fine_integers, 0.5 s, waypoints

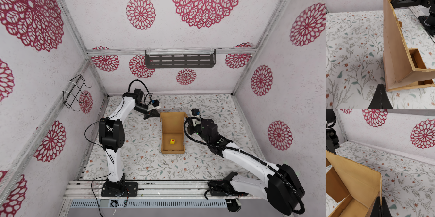R 330 -93 228, 84 46 -29, 48 -88 -1, 2. L 383 79 190, -11 -84 -53, -99 13 0, 0. Camera -126 41 891, 63 1 -78, -1 -100 -2
33020,-9331,22752,-22400,-5603,-16535,220,38276,7876,19027,14788,-16915,8279,0

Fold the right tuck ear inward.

33021,-9335,22749,-22393,-5617,-16533,0,37857,5509,19295,14821,-16633,8375,0
